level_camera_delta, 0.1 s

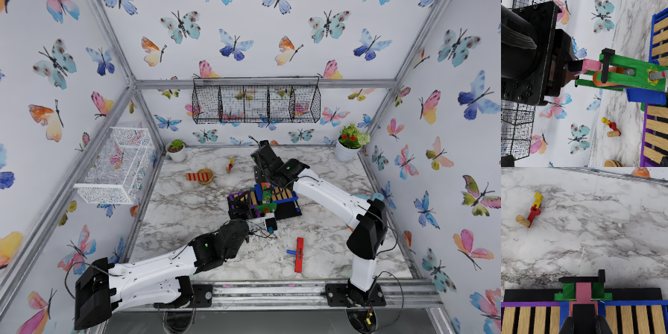R 52 653 514, -14 71 69, 98 0 20, 15. L -2 642 357, 34 23 91, 20 93 -31, 94. Camera 881, 0 78 63, 100 0 0

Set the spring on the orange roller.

R500510500500500500485 L500500500500500500501
